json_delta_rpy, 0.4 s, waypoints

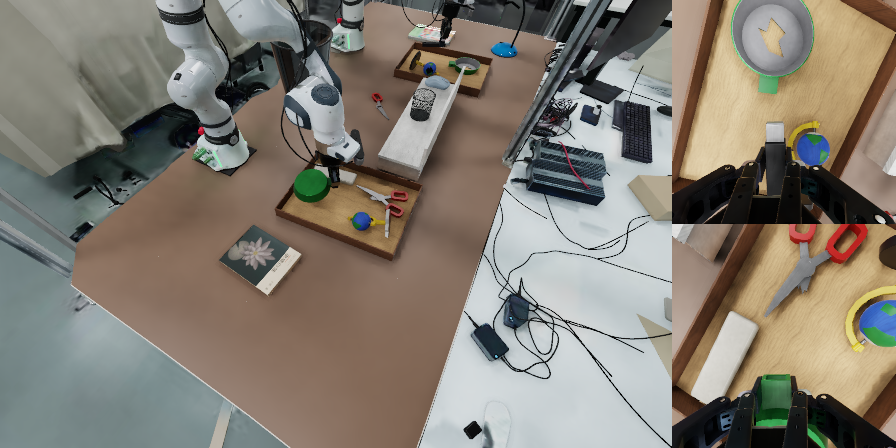R 472 -507 90, -1 12 -99, 61 -79 -10, 33. L 499 529 130, 0 -15 -99, 40 -91 14, 24. Camera 839 -1129 866, -29 49 -82, 87 49 -1

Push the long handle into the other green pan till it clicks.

{"right": {"position": {"x": -15.4, "y": 88.2, "z": 54.8}, "rotation": {"roll": 16.7, "pitch": -2.9, "yaw": 7.3}, "grip": 0.00}, "left": {"position": {"x": -10.9, "y": -76.8, "z": 78.2}, "rotation": {"roll": -15.9, "pitch": 6.8, "yaw": 15.1}, "grip": 0.01}}
